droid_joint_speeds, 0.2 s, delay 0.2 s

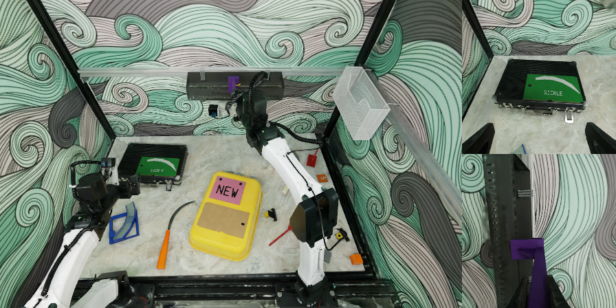R joints 24 110 114 -8 8 -88, 550 -74 430, 96 28 -8, 8 0 100, 16. L joints 6 53 39 -10 5 2, 338 324 228, 91 1 -42, 0 -100 -1, 91. Camera -126 -55 908, 64 0 -77, -1 -100 0

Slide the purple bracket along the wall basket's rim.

[0.00, 0.01, 0.01, 0.00, 0.00, 0.00, 1.00, 0.00, 0.00, 0.00, 0.00, 0.00, 0.00, 0.00]
